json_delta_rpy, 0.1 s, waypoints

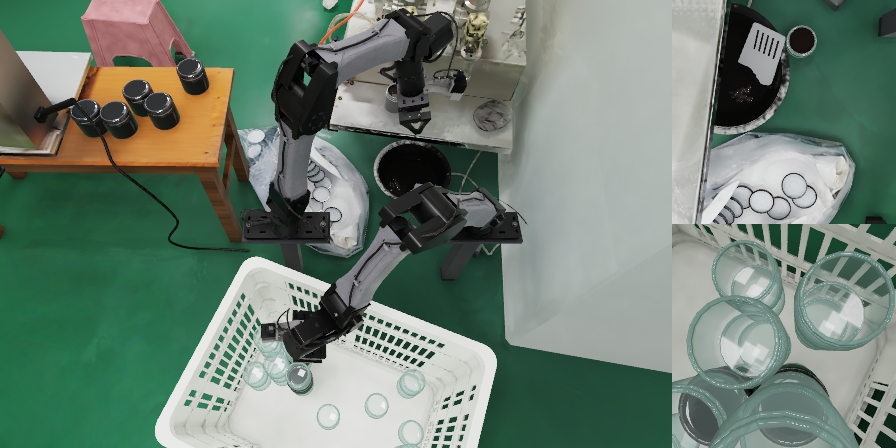R -259 203 244, -2 48 -88, 100 5 1, 66. L 217 -76 480, -1 -25 -97, -100 0 1, 91. Camera -492 109 1302, 46 0 -89, 0 -100 0

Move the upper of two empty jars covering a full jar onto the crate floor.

{"right": {"position": {"x": -0.3, "y": 1.4, "z": 0.8}, "rotation": {"roll": 0.6, "pitch": 0.4, "yaw": 0.0}}, "left": {"position": {"x": -0.1, "y": 0.1, "z": 0.0}, "rotation": {"roll": 0.2, "pitch": 0.2, "yaw": 0.4}, "grip": 1.00}}
